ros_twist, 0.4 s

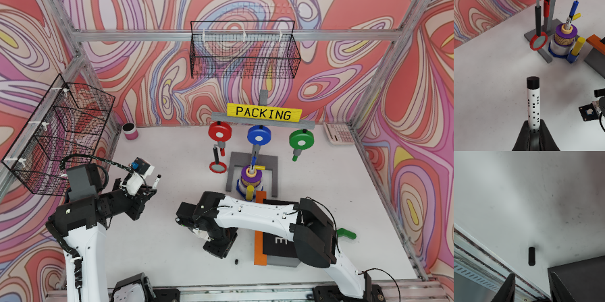R 132 63 75, -11 -17 -98, 86 -50 -1, 34. L 238 269 261, 62 -49 -61, -64 -77 -2, 9. Camera -114 67 872, 63 -1 -78, -2 -100 0

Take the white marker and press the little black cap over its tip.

right_twist: {linear: {x: -0.009, y: -0.016, z: 0.002}, angular: {x: -0.03, y: 0.03, z: 0.00}}
right_gripper: {position: 0.034}
left_twist: {linear: {x: -0.001, y: 0.000, z: 0.000}, angular: {x: 0.00, y: 0.01, z: 0.00}}
left_gripper: {position: 0.000}
